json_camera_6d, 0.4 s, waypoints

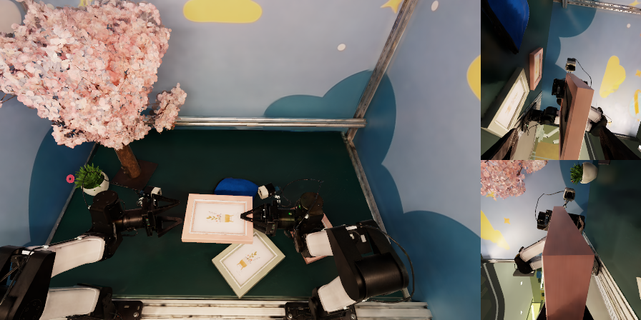R 15 168 756, -100 -2 1, -1 65 76, 19. L -193 158 781, 96 -11 24, 7 -76 -64, 83. Camera 868, 0 -64 -77
{"right": {"position": [0.015, 0.168, 0.756], "rotation": [0.022, -0.764, 0.645, -0.008, 0.645, 0.764], "gripper": 0.019}, "left": {"position": [-0.193, 0.158, 0.781], "rotation": [-0.257, -0.638, 0.726, 0.071, -0.761, -0.645], "gripper": 0.083}}

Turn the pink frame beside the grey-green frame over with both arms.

{"right": {"position": [0.016, 0.171, 0.756], "rotation": [0.016, -0.758, 0.652, 0.000, 0.652, 0.758], "gripper": 0.000}, "left": {"position": [-0.153, 0.166, 0.761], "rotation": [-0.063, -0.759, 0.648, 0.009, -0.649, -0.760], "gripper": 0.083}}
